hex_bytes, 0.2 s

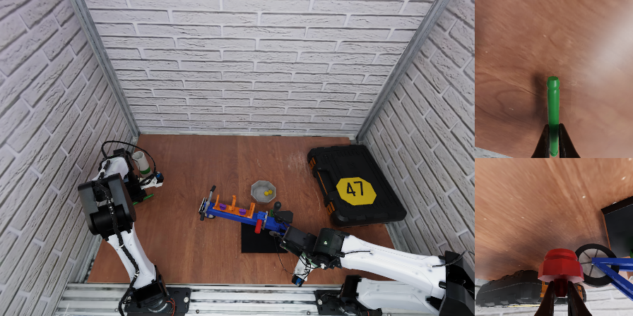R 259 805 267, 18 88 43, -87 -7 50, 13. L -384 860 472, -1 100 1, 54 1 -84, 8. Camera 891, 1 78 63, 100 -2 0

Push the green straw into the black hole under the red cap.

81B81671B7C19A9A3DFFFA0A8C36CB9AC8908DEFFF
